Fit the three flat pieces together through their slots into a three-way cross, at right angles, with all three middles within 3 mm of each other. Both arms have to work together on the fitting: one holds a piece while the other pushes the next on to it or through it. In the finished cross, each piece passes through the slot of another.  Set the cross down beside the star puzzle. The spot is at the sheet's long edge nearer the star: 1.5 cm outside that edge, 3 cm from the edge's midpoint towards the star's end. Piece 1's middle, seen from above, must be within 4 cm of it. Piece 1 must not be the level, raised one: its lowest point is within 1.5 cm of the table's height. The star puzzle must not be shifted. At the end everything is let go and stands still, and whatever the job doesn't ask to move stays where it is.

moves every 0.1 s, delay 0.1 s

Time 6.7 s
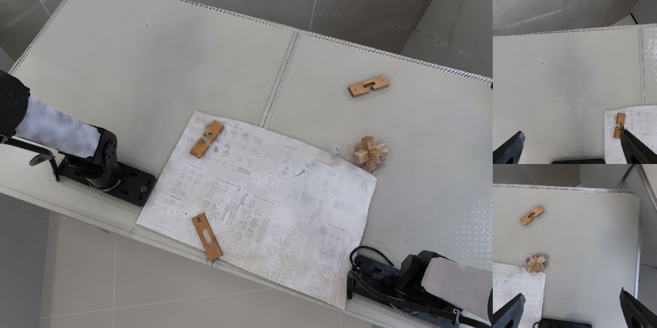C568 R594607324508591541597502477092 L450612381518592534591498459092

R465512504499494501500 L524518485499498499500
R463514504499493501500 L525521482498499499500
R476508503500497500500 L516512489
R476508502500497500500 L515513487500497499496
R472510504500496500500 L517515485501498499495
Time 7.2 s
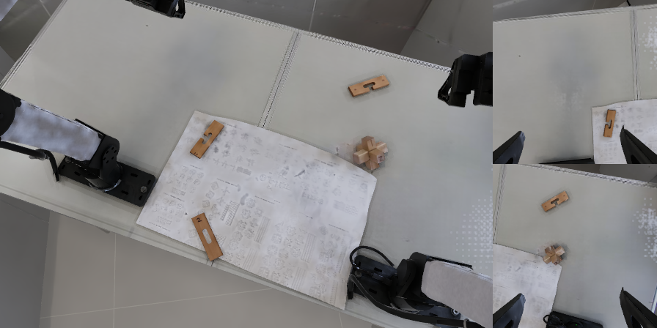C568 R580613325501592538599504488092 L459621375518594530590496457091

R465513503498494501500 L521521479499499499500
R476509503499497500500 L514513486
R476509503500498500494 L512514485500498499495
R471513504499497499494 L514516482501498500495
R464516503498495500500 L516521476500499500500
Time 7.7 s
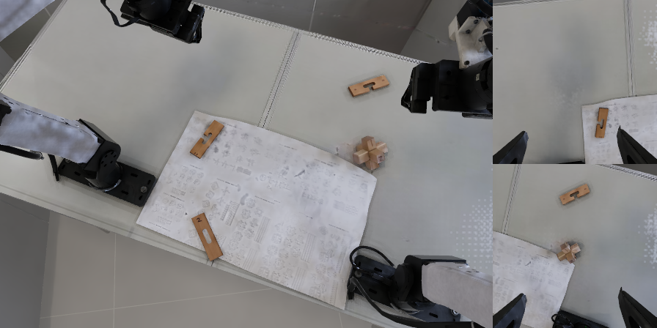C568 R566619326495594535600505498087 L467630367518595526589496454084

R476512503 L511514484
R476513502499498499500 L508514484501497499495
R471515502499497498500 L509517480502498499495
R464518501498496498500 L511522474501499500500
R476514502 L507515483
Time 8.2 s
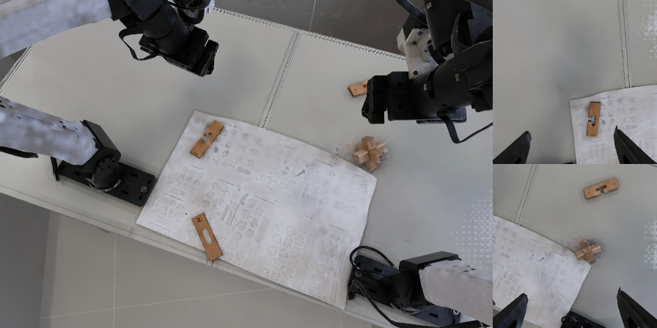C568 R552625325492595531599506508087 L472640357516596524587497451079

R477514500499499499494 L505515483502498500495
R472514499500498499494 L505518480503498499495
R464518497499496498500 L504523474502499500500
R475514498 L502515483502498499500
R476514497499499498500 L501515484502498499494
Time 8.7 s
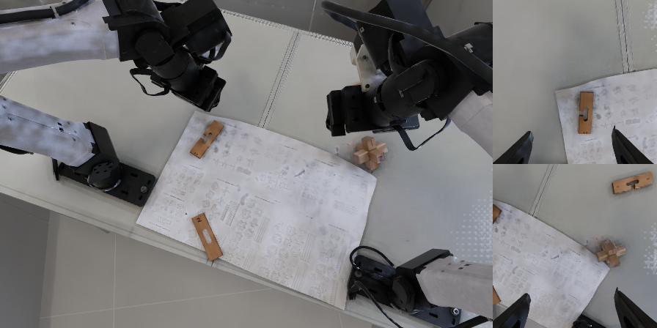C568 R539631323491596528599505515081 L474649347514596523586499449075

R472514495501499498500 L500518481503498498494
R465518493500497498500 L499523474503499499500
R476515495 L498516483503498499500
R477515494501500498494 L497514486503497498495
R473515492502499498494 L496515486504498497495
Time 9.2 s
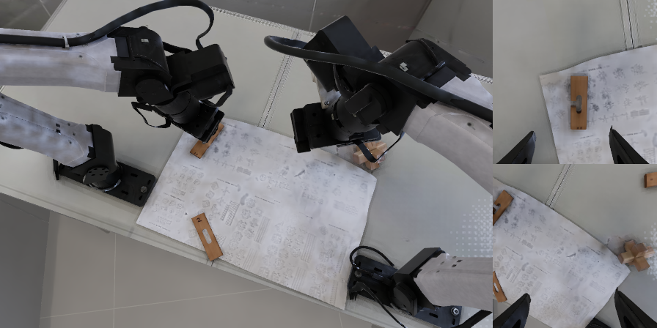C568 R528636320490596526598505520078 L473658338514596524585501447067

R466518488501498498500 L494519482503499498500
R477515493 L496512489503498498500
R478515491501500498500 L497509493503497498495
R475515488502499498500 L498508494503498497495
R469518483502497498500 L496510492503499497500
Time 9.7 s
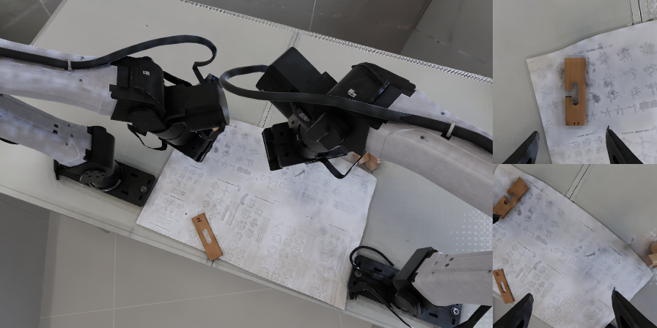C568 R514643313489596525596504528076 L470666331514596525583503445061

R478515489502499498500 L497506495503499497500
R480515488502500498495 L500501499502498497500
R477516485503500498495 L503498502502498497500
R472519479503498498500 L503498502502498497500
R481515485503499498500 L503498502502499497500
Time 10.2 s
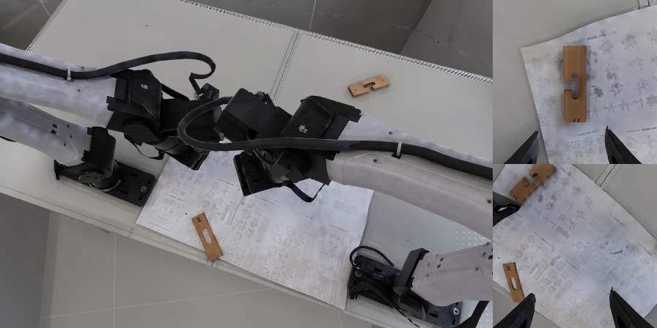C568 R504649306489596525594502533071 L469667329514595526584502445061

R482515485503500498500 L502498502502499498500
R489509492503501499500 L501498502
R493507496503501499500 L501499501
R499503502503502499500
R499502503503502500500
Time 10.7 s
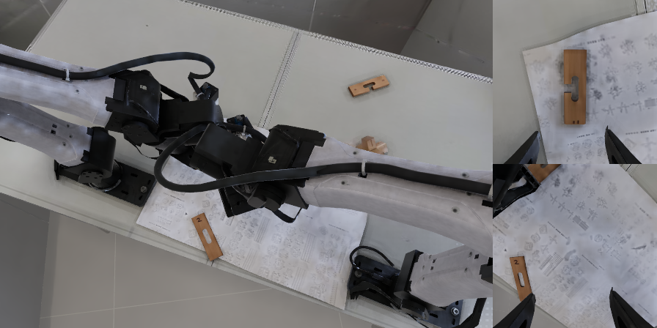C568 R500652302490596525594501533071 L470667330516595528584502446061

R499502502
R499501502
R499501502
hold
hold
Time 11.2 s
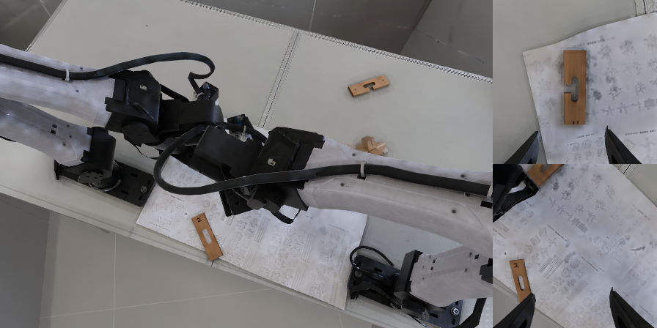C568 R500652302490596527595501532071 L470667330516595528584502446061

hold
hold
hold
hold
R501503489500499500488
R503506479500498499488
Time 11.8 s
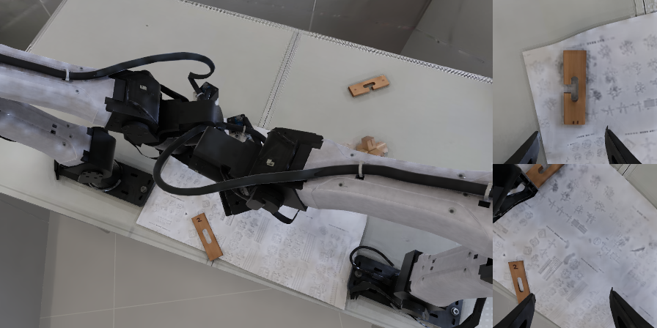C568 R500654300491596527594499534062 L470667330516595528584502446061

R503510468501497500495
R502508465502497502500
R502503471502499503500
R494503474502499504500
R485506475503499504500
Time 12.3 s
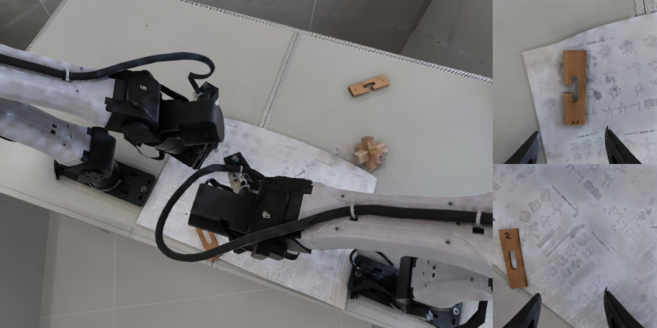C568 R500660288491596527592497540060 L470667330516595528584502446061

R482509473502498503500
R480512480502499501500
R480511487
R479507493501501501500
R476500495501500504500
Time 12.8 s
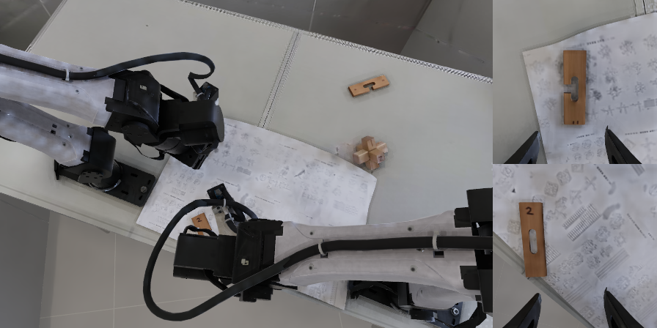C568 R494667278491595528590495543060 L470667330516595528584502446061

R476494497501500505500
R479494497501500504500
R481494498501500504500
R482494498501500504500
R482494499501500504500
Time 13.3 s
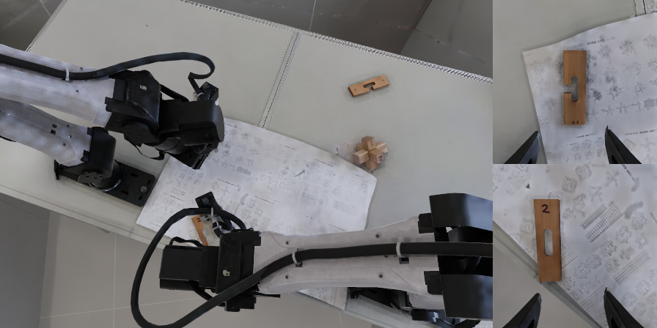C568 R490669277490595529590496544060 L470667330516595528584502446061

R481494499501500504500
R481494498501500504500
R484493499501500504500
R486492500501500504500
R488491501501500503500
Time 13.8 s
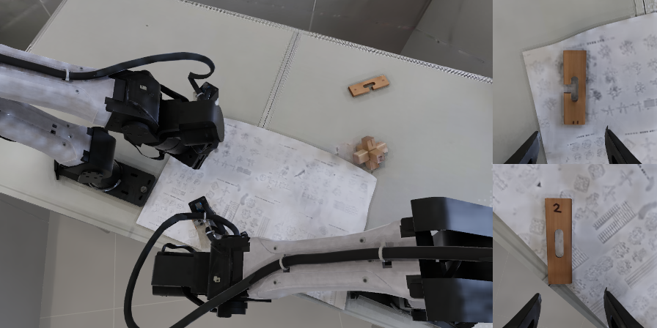C568 R488670276490595529589496545060 L470667330516595528584502446061

R488491501500500503500
R489491501500500503500
R490491501500500503500
R493493501
R497496501
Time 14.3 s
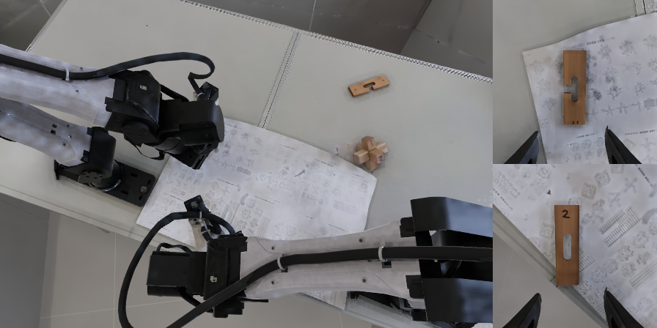C568 R485668276487595530589498545060 L470667330516595528584502446061

R499498501
hold
hold
hold
hold
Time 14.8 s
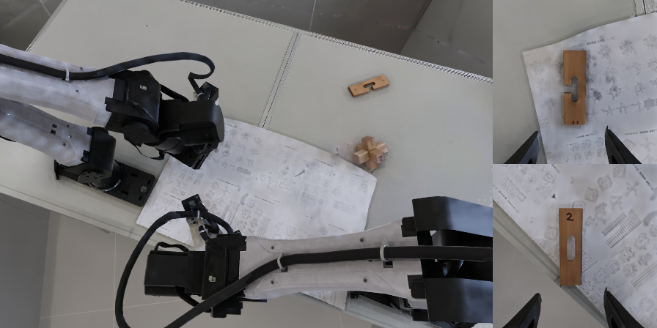C568 R484668276487595530589498545060 L470667330516595528584502446061

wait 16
R498506501 L500507500
R497511502 L501513500
R496513502 L497516500
R498514501 L493518500500500504495
R500513502 L494516500500500503495
R501513502 L494515500
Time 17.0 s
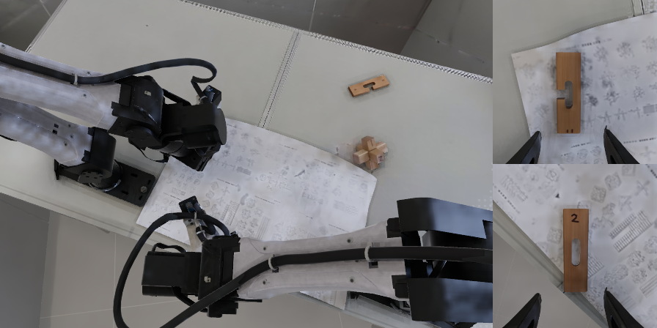C568 R482671276486594530589499545060 L472670330518594528584500446057

R504514502 L493513500
R505515502500500499492 L493513500
R507516502500500499492 L494513500
R510516501 L493512500
R511515501500500496500 L493509500
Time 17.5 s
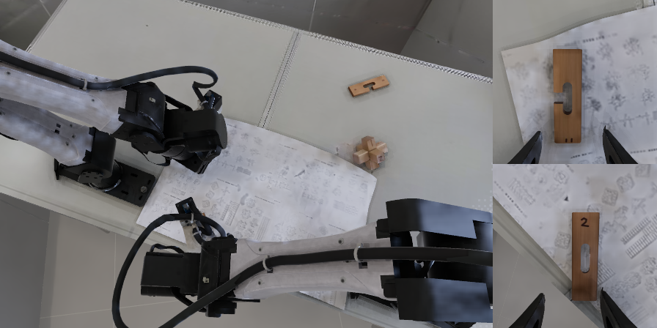C568 R480673276483594530589501545052 L472674330518594528584500446057

R510512502500500497500 L494506500
R509510502 L495505500
R509509502 L495505500
R509509501 L496504500
R507507501 L497503500
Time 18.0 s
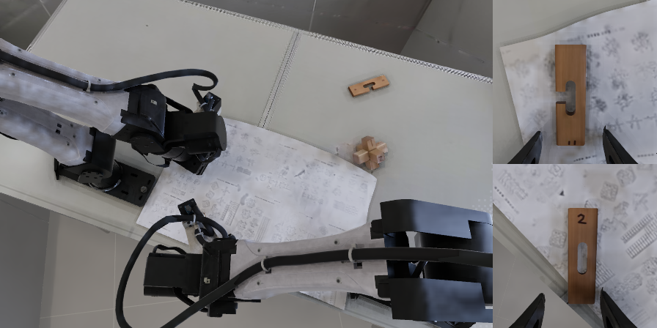C568 R482675276485594530589500545052 L471675330516595528584502446057

R504504501
R502502501
hold
hold
hold
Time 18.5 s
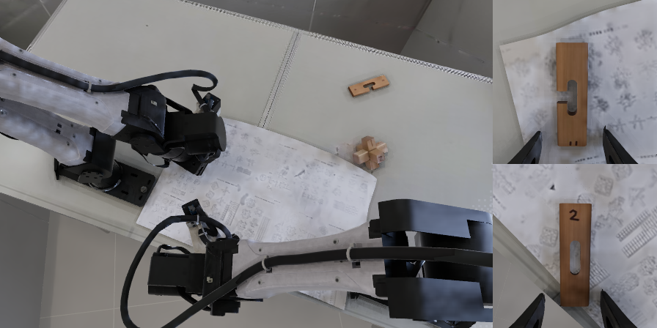C568 R483676276486594530589499545052 L471675330516595528584502446057

hold
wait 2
R500500500500500500460 L499500500500500500460
R500500500500500500460 L499500500500500500460
R499499500500500500469 L498501500500500501465
R499499499500500500473 L498500500500500501474
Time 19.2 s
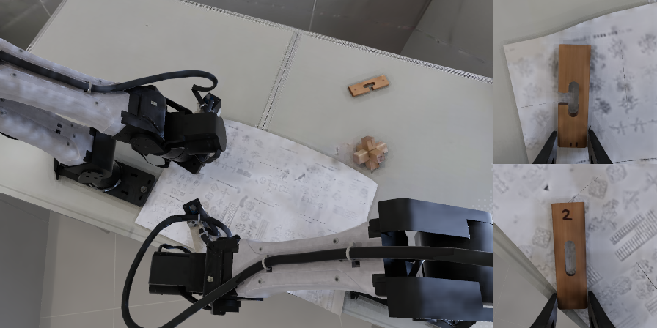C568 R483676277486594530589499545028 L471675330517594528584501446027

R501488498500500500473 L498500500500500501474
R502477497500500500473 L499500500500500500474
R510467493
R514458490500500504490
R514456489500501507490
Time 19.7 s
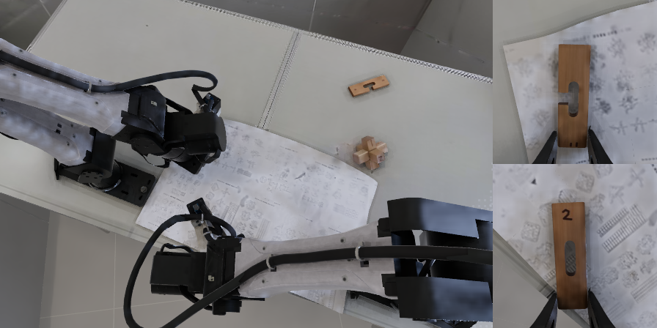C568 R488671276491595530589495545028 L471675330517594528584501446027

R520460488500500507490
R529466489499500504490
R533468490499501503490
R521475492499501504490
R514475503498499508490
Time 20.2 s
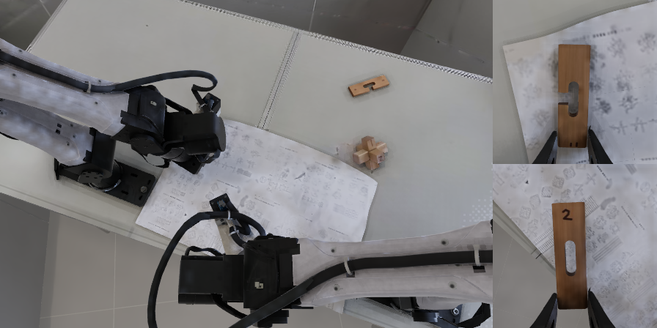C568 R498657273486595530589499546028 L471675330517594528584501446027

R515474515497498510490
R517470521497496512490
R511469527499494513490
R506472528501491513490
R504474529502490513490
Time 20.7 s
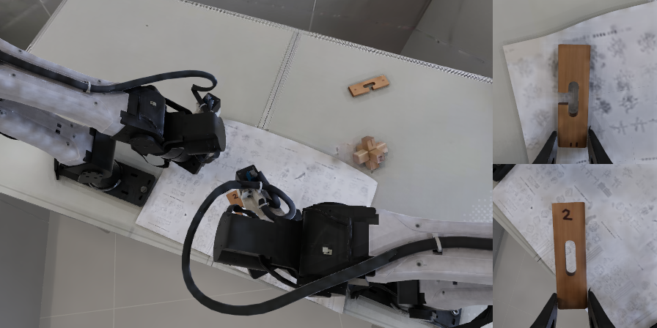C568 R502647284471591529588513545028 L471675330517594528584501446027

R504482517502490509490
R506480516504489509490
R508478519506490509490
R509473525509491511490
R513467528513489512490 L502489500
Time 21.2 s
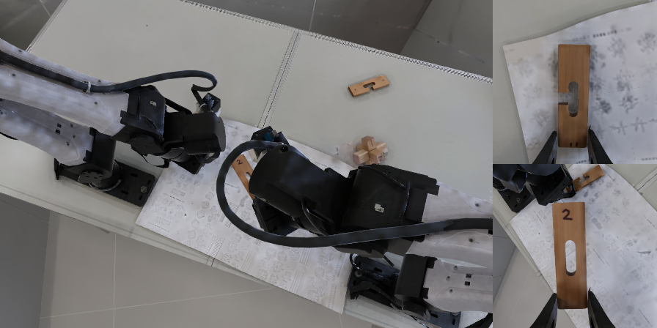C568 R505639296457584533583522552028 L471675330517594528584501446027

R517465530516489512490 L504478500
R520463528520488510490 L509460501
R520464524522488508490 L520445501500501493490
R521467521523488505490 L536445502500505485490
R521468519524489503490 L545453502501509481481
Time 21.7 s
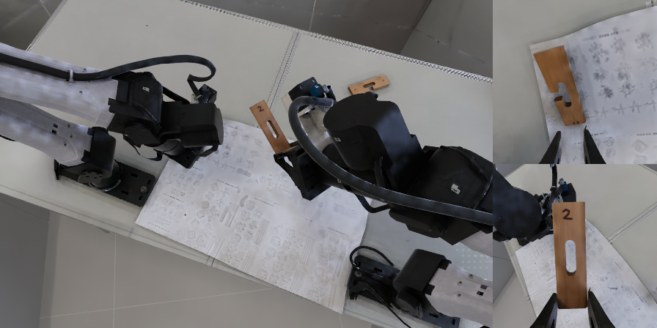C568 R514624312444565551577518561028 L470663330516595528583502445000

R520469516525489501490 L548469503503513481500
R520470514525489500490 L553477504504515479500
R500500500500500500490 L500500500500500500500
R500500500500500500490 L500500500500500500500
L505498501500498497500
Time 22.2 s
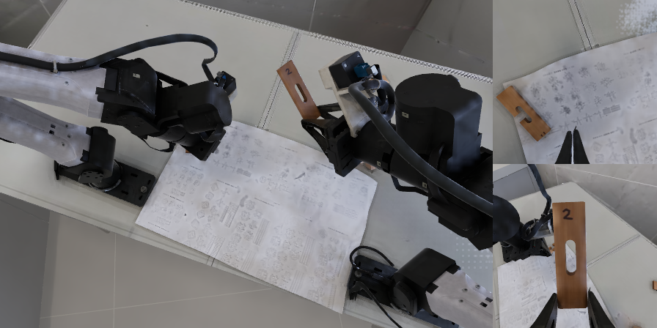C568 R520618318441555560574507567028 L478660330528592527578495438000

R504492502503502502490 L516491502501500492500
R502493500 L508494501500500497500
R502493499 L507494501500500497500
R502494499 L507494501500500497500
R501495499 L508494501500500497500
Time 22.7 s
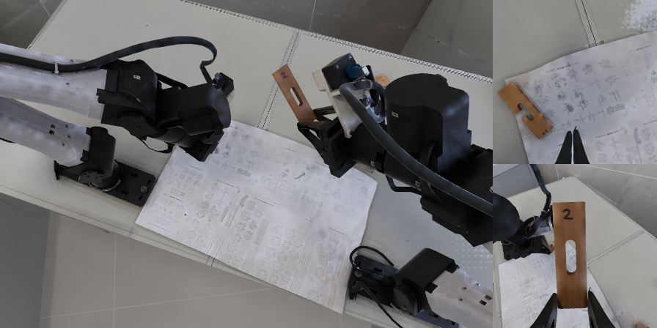C568 R520618319442554561575507566028 L480660330531591527578492438000

R501495499 L505496501500497497520
R501497499 L502498501499493499520
L498500502497488501533
L495502503497484502521
L493502504497480502529
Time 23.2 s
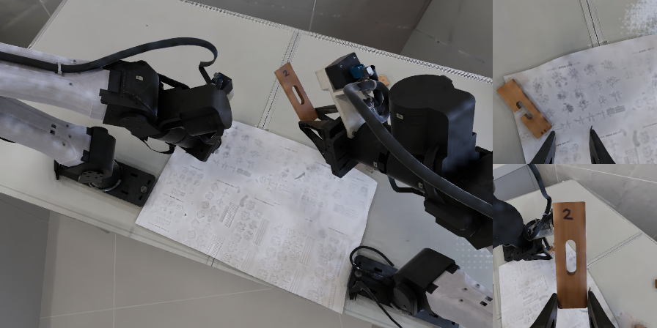C568 R520616319442553562575506566028 L479661330527592527583492444039

L493500505497477502520
L493500505498475502509
L493499505499474501500
L493499505500474501500
L495498505501476500500
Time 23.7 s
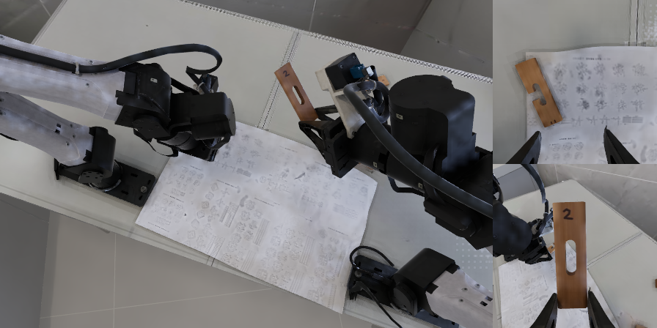C568 R520617319442553562575506566028 L474664331514595528595495469059

L497497505502480500500
L497496505502482500500
L497496505503482500500
L499496504503486500500
L499496504503487500500
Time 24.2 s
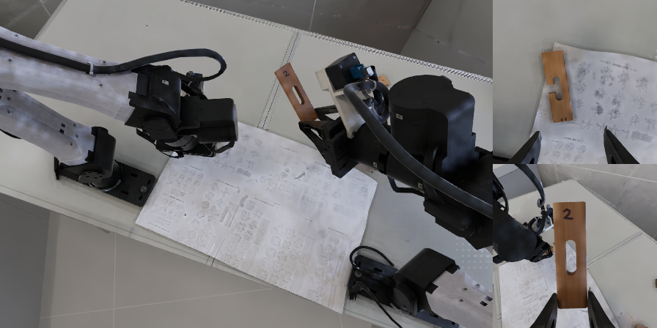C568 R520617319442553562575507566028 L471665331504595531600498491059

L499495504503488500500
L500495504503491499500
L502495503503494499500
L503495503503497499500
L503495503
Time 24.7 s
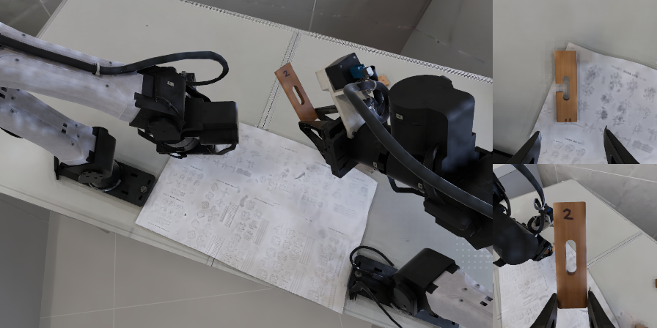C568 R520617319442553562575507566028 L470665331501595531600498500059

L503495503
L503495503
L502496502
L501497502
hold
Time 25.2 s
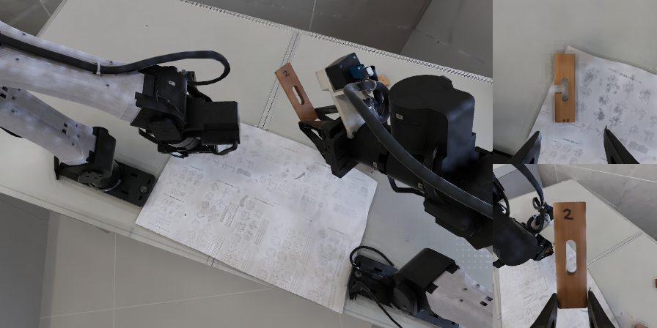C568 R520617319442553562575507566028 L470664332501594533600498501059

hold
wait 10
L498510499
L495517499499500502500
L492520498499500503500
L488522498499500504496
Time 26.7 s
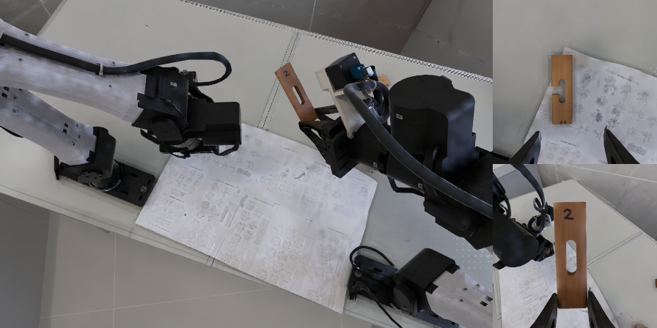C568 R520617319442553562575507566028 L471666332501594534600498501059

L489521498499500503500
L489520498499500503500
L488519497499500503500
L489516497499500503500
L490515497499500503494
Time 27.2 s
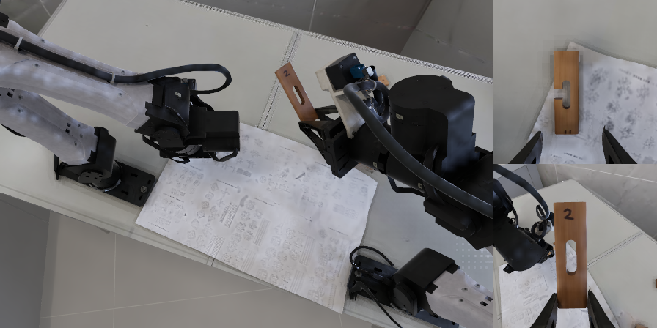C568 R520617319442553562575507566028 L469671332499594534600500501054

L492516497499500502494
L492517498
L491514498
L491511498
L492509498
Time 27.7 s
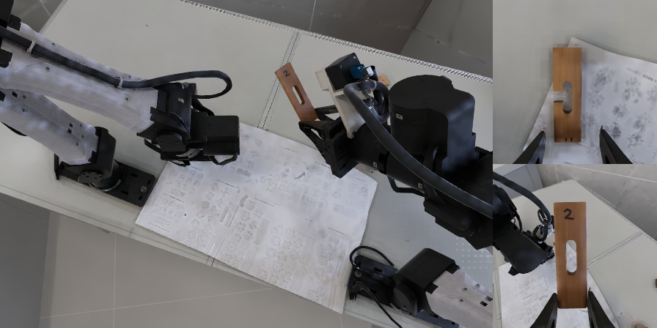C568 R520617319442553562575507566028 L469673332499594534600500501050

L492508498
L491508498
L491508498
L494506498
L498503498
